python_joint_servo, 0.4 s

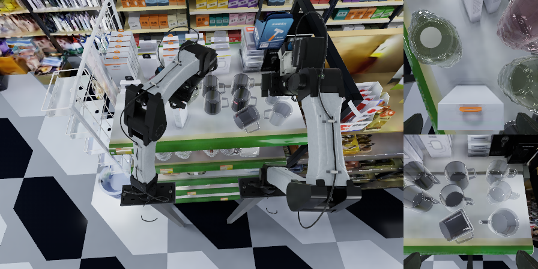R joints -5 61 79 -69 -4 -4, 259 -241 296, 64 1 -77, 1 -100 -1, 92. L joints -34 113 108 -92 -27 -105, 328 96 174, 17 44 -88, 93 -37 -1, 91. Camera -188 23 827, 47 -2 -88, -6 -100 -1
right.servo_j([-0.086, 1.064, 1.385, -1.202, -0.062, -0.065])
right.gripper.move(0.092)
left.servo_j([-0.602, 1.974, 1.877, -1.600, -0.470, -1.828])
left.gripper.move(0.091)

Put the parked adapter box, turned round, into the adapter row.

left.servo_j([-0.611, 1.963, 1.787, -1.525, -0.473, -1.841])
left.gripper.move(0.092)
